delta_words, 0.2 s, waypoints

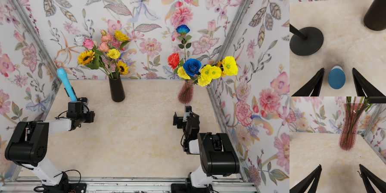R 227 774 520, 1 27 96, 100 -5 0, 93. L -359 831 556, 6 72 70, 100 0 -8, 65. Camera 870, 0 76 65, 100 0 0

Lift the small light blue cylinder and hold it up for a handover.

L right 0 close 40
